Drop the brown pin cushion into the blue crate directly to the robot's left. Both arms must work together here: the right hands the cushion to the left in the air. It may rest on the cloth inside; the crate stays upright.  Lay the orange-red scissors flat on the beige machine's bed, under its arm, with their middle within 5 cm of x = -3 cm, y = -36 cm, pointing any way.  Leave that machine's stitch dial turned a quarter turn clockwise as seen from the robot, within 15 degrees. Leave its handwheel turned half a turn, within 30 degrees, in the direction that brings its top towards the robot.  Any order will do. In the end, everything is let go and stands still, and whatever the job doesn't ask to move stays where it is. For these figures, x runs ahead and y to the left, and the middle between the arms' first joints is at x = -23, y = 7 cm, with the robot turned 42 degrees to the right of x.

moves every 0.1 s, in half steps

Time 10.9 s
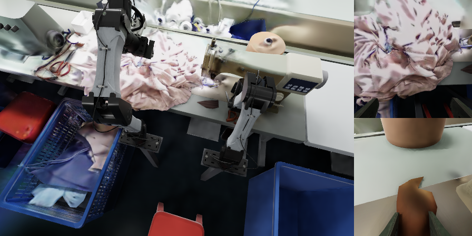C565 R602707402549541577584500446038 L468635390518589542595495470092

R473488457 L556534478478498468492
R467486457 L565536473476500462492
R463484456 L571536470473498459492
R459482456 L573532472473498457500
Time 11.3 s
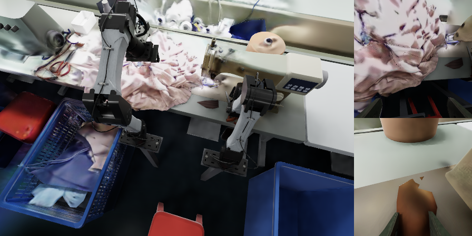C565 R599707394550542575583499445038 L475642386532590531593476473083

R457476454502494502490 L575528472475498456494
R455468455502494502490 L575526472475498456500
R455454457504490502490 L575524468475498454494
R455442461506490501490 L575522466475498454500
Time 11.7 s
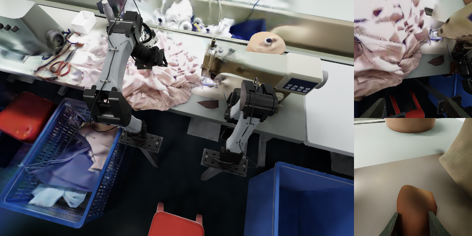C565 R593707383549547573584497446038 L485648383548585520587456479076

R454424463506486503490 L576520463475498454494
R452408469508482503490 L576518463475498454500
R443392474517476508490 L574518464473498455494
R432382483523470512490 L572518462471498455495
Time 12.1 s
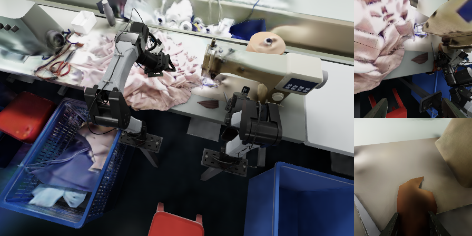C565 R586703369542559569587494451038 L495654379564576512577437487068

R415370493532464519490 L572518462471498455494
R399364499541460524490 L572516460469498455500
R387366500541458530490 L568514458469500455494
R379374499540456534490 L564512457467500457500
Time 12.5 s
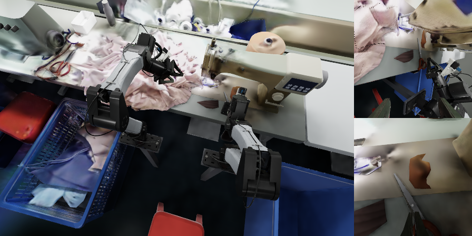C565 R572693362522561576594507467002 L505660376578562505562422495061

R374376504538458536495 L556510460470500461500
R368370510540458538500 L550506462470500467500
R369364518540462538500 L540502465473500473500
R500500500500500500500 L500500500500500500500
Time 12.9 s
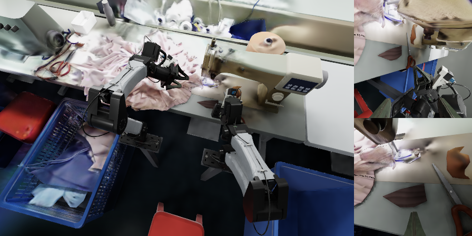C565 R554688359498560580597522486000 L512663373586551500551414504060

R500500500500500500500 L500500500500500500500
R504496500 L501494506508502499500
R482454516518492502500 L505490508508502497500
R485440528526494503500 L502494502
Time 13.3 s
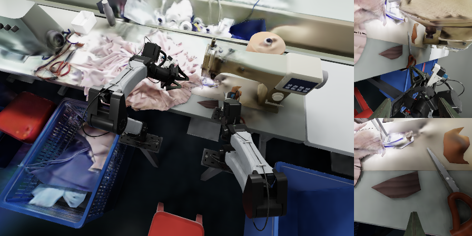C565 R556695355501569573597518481000 L512663373585552500552415504060

R487440528526494503500 L502494504
R487440526525494503500 L502494504
R496440533526496501514 L502494504
R506446538524498499511 L502494504
R525456542519502494528 L502494504
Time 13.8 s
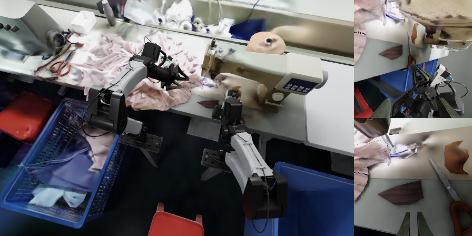C565 R557691358501562578597520483016 L512663373585552500552415503060

R539462544517506492520 L502494502
R547466547517508490529 L502494502
R548462551517506488520 L502494502
R548466553517506488523 L502494502
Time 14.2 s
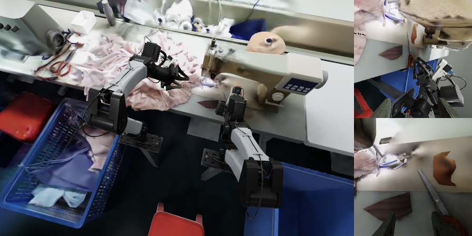C565 R564691364508559580596516478053 L512663373586552501552414503060

R548464557517506486514 L502496502
R545464558517506488513
R542468556517506488507
R542472556517506488505
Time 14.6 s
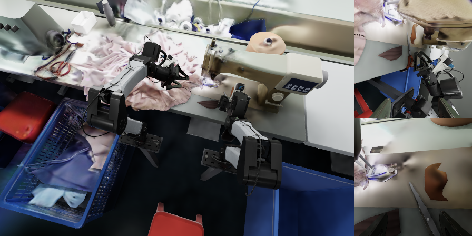C565 R570692370514555582596512476070 L512663374586552501552414502060

R542476556515506488500
R540478556515508488500
R540478554515508488500
R540480550515508488500
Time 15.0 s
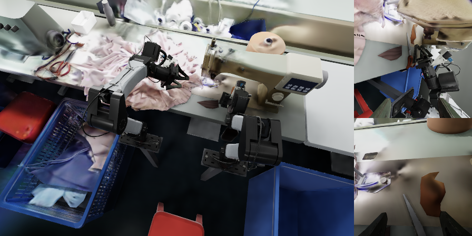C565 R574694377518551584596509474071 L512663374586552501552414502060

R541480546513508489500
R537478542513508491500
R535476540513508491500
R530474535511508493500
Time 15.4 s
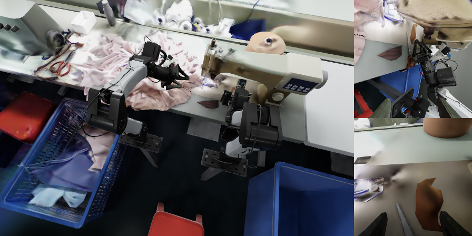C565 R578695381521549585596506472071 L512663374586551501551414502060

R528472531511506493500
R525468525511506493500
R521468524511506495500
R519468522511504495500
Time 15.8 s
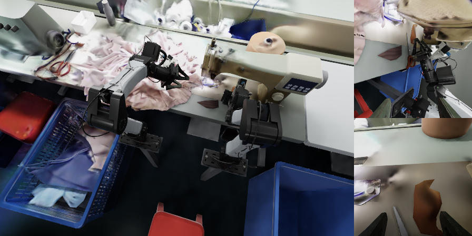C565 R579696382523548585596505471071 L512663374586551501551414502060

R519468522510504495500
R516468520510504497500
R516468520510504497500
R514474515508504497500
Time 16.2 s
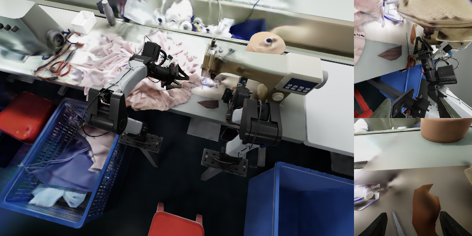C565 R580694383524547585595505471071 L512663374586551501551414502060

R509482509506502497500
R509482509506502497500
R509482509506502497500
R507484509506502499500
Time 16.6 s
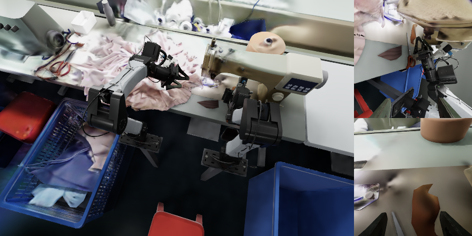C565 R580694383524547585596504471071 L512663374586551501551414502060

R507484509506502499500
R507484509506502499500
R507484509506502499500
R507484509506502499500
R507484509506502499500
R507484509506502499500
R507484509506502499500
R511490507504504500500
R513496507
R518506502500506498500
R522518500496506498500
R522524498494506499500
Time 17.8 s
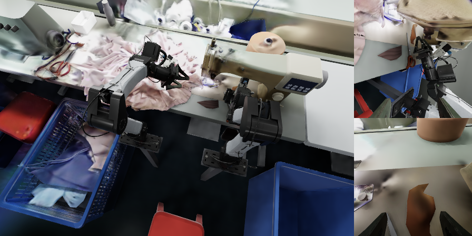C565 R583695383527547584595503468071 L512663374586551501551414502060

R520532496492504499500
R514534502490502499500
R511536507490500499500
R508532515494498499500
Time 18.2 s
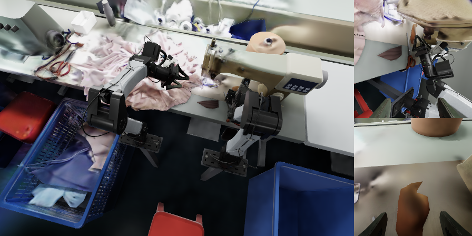C565 R586700384529550581594501465071 L512663374586551501551414502060

R506528519
R505522524
R503518526
R501512526
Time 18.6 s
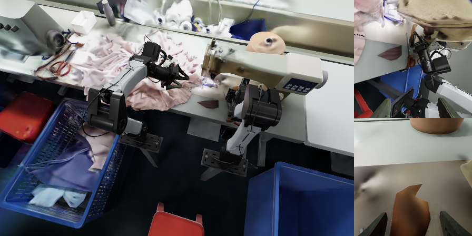C565 R588703388530551581594500465071 L512663374586551501551414502060

R501510526
R501508524
R500506522
R498504516
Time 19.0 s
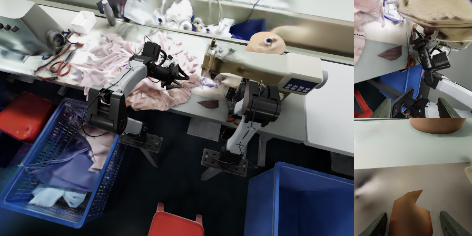C565 R590705391530551580594500465071 L512663374586551501551414502060

R496502515
R493502511
R493504509
R493506507
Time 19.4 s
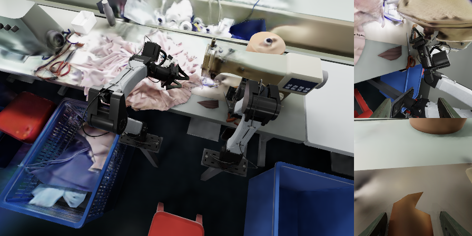C565 R590705392530551580594500465071 L512663374586551501551414502060

R490510505
R490510503
R490510501
R490510499
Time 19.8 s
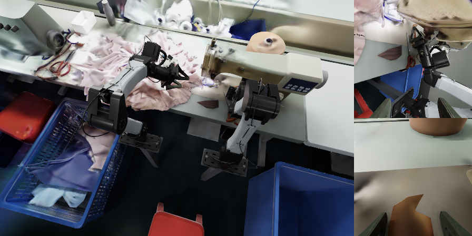C565 R590705393531550581594500465071 L512663374586551501551414502060

R490510499
R490510499
R490510499
R490508499
R492508497
R492508497
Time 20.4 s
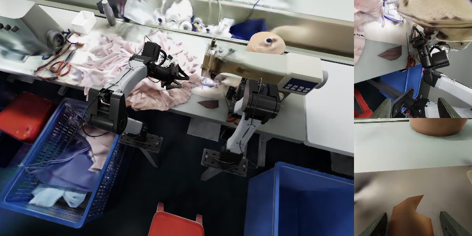C565 R590705393530550581594500465071 L512663374586551501551414502060

R494508497
R494508497
R496506496
R498504496
R500504496
R500504496
R500504496
R498504496
R500504496
R500504496
R500504496
R500504496
R500504496
R497506494496500500500
R495506490494500501500
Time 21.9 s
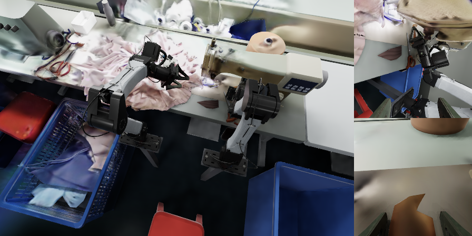C565 R590706392529551581594500466071 L512663374586551501551414502060

R493508489492500503500
R493502489492500501500
R493502489492500501500
R491502491492500501500
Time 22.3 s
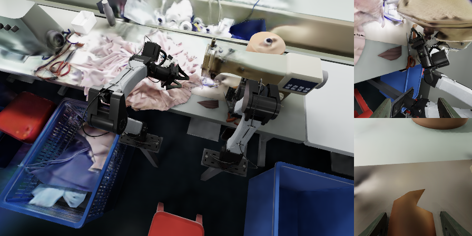C565 R589707391529554579594500466071 L512663374586551501551414502060

R493504493
R493504495
R491508495
R491512495
R491512495
R491512495
R491514495
R491512495
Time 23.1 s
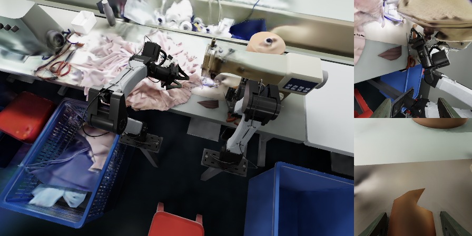C565 R589707391529554579594500466071 L512663374586551501551414502060

R491512495
R493512495
R495512494
R495512494
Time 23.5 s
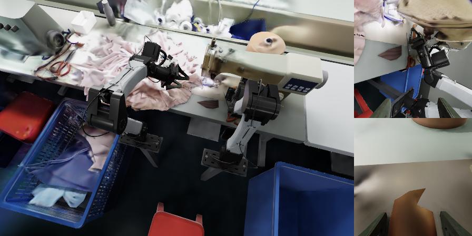C565 R589707391529554579594499465071 L512663374586551501551414502060

R495512494
R495512494
R497510494
R497510494
R497510494
R497510494
R497510494
R497510494
R497510494496500502460
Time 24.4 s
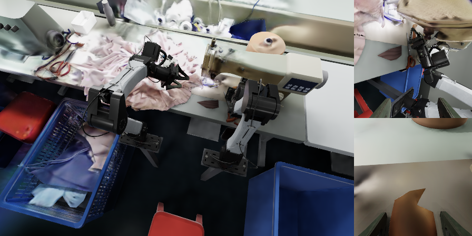C565 R588707391529554579594500466061 L512663374586551501551414502060

R497510494496500502460
R503510494498502500460
R505508493498502500461
R505510491496502500461
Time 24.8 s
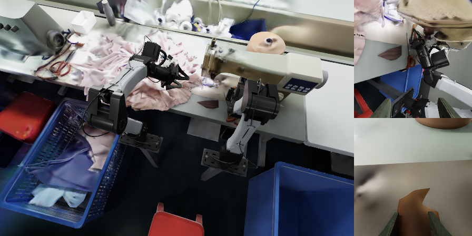C565 R588707392528554580594500467039 L512663374586551501551414502060

R505510491496502500461
R505508491
R505508491
R505508491
R505508493
R505508493
R503508494
R503508494
R503506494
R503508494
R503508494
R503508494
R503506494
R503508494
R503504492
R503500490
R502496484
R502492480
R501488474
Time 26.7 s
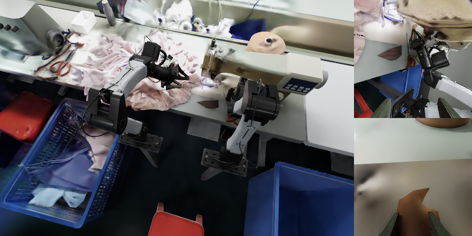C565 R587707391528555579594500467039 L512663374586551501551414502060

R501484470
R502480468504502500490
R504478465
R507474469
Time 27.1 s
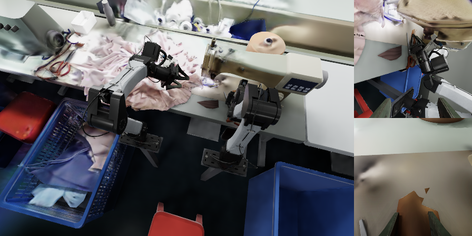C565 R586707385528556578594500467039 L512663374586551501551414502060

R507470475506500497490
R506468483508500497490
R507466491508500497490
R508468499508500497490
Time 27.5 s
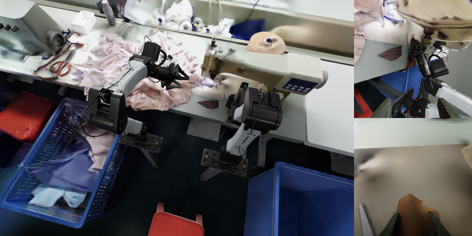C565 R586707380528558577594499466039 L512663374586551501551414502060

R509466505510500497490
R509468509510500497490
R509468509510500497490
R509468509512500497490
R509468509512500497490
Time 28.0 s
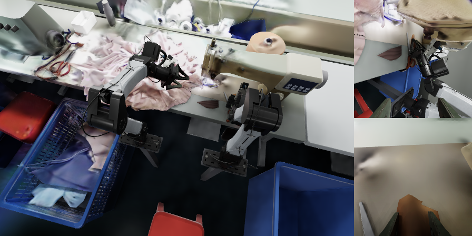C565 R586707379528558576594499466039 L512663374586551501551414502060

R507470509510500497490
R505470513510500497490
R504472516510500499490
R504476514510500499490
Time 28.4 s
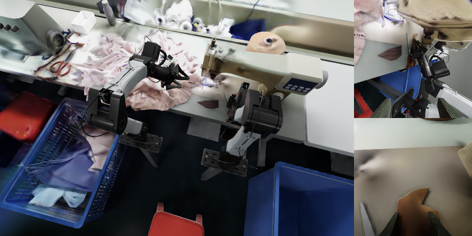C565 R587705379528557577594499466039 L512663374586551501551414502060

R503482512508500499490
R501486510
R501490508
R501492508
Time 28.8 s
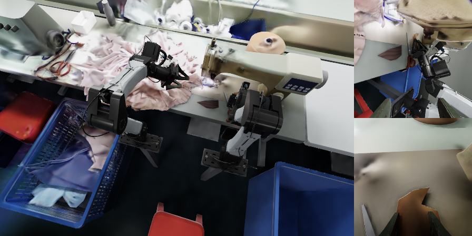C565 R587704380529555578594499466039 L512663374586551501551414502060

R501494506
R501494506
R501496506
R500496504
R500496504
R500496504
R500496504
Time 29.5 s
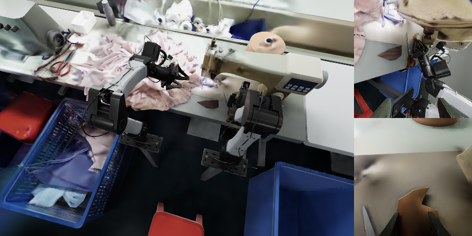C565 R587704380529555579594499466039 L512662374586551501551414502060

hold
hold
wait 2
R498494496502500500490 L500500500500500498495
R497486492506498497490 L500500500500502496495
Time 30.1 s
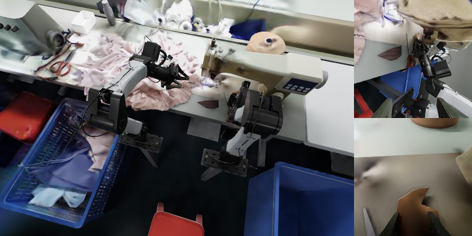C565 R587702381529553580594499466038 L512662374586551501551414502057

R494474483512496497490 L502500498499504494500
R489472471512494497490 L504502496499506492500
R483480458508492497490 L504504496501508490500
R479482456508488497490 L503504494501508488500
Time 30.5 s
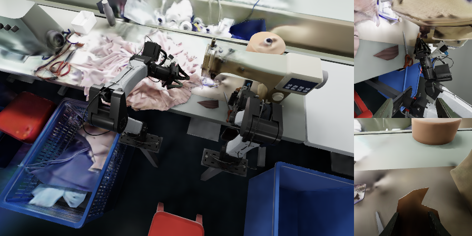C565 R586693380528543586595501469038 L513661374588548499548412500056

R469480457506480497490 L501508492501508488500
R459482456504472498490 L501512490498508486500
R447484459502464498490 L499514490498510486500
R439488460500460500490 L499514488497510488500
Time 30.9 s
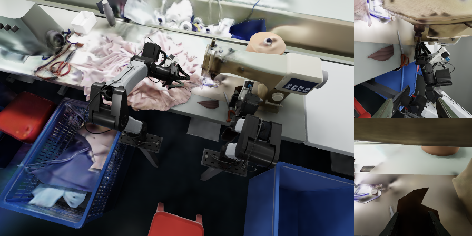C565 R582685375518537591598502480038 L514661374591542496542409498056

R432492465498456502490 L501512488499510488500
R428490468498452502490 L501512488499508488500
R417492475498446504490 L499512490499508488500
R409488480499442506490 L497514488497506490500
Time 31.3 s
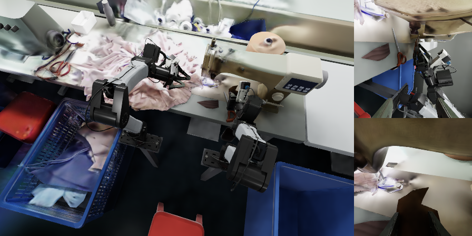C565 R572681371496537593600505502038 L515661373593537492536407496056

R404482488501440506490 L497514490499506490500
R403470497503438506490 L497512490499506492500
R404462502505438508490 L497512490497506492500
R397466499505436508490 L497512490497504494500
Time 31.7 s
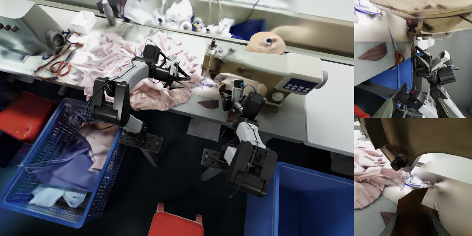C565 R559677371469536588595510530038 L515661373594533490533406495056

R397470497503436508490 L497512492497504494500
R397476493501436510490 L497512492
R405478494501438510490 L497512492
R411480492501442510490 L497510494
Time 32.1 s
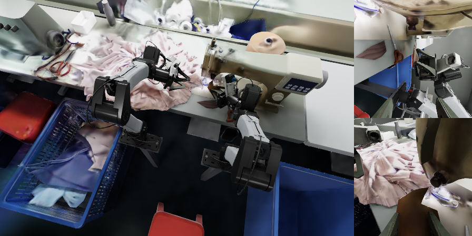C565 R545671371443532575582514556038 L515662372594531488531405496056

R423486492499450508490 L498506496
R431488491501456506490
R447494492500466504490
R459498492500472504490
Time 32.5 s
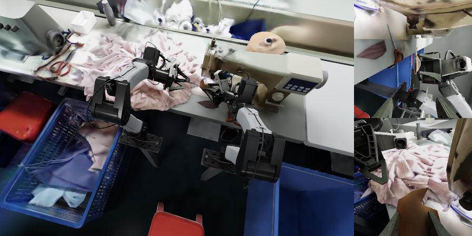C565 R536668371428530563569515571038 L515663372594531488530405495056

R473504493498480502490
R481508494496486502490
R485510496498490502490
R488510497498492500490
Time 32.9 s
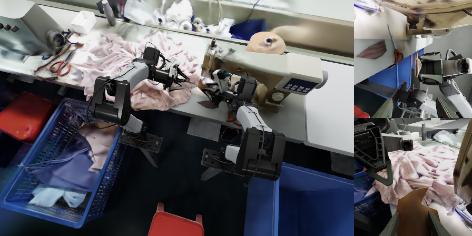C565 R534667370426529560566516574038 L515663371594531488530405495056

R488512497496494500490
R490512497496494500490
R492510497
R496506498
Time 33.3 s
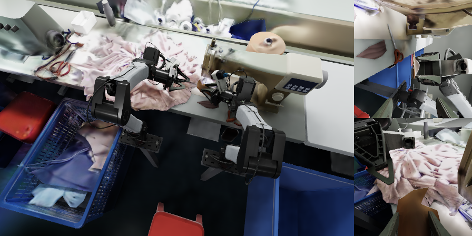C565 R533668370424530558564517575038 L515663371594531488530405495056

hold
hold
hold
hold
L510502501
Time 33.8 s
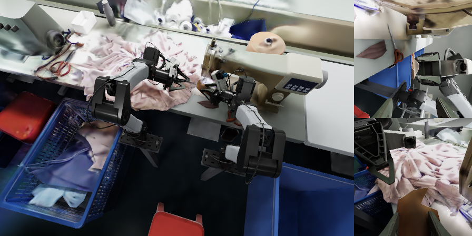C565 R533668370424530558564517575038 L515663372594531489530405494056

L520506502
L534510498
L546516493490500503500
L551518490487498505500
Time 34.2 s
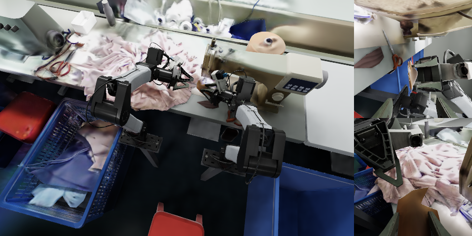C565 R533668370424530558564517575038 L520663373595528489527405487056

L551522490483496508500
L547524493481494508500
L544526495483494510500
L536524496485492510495
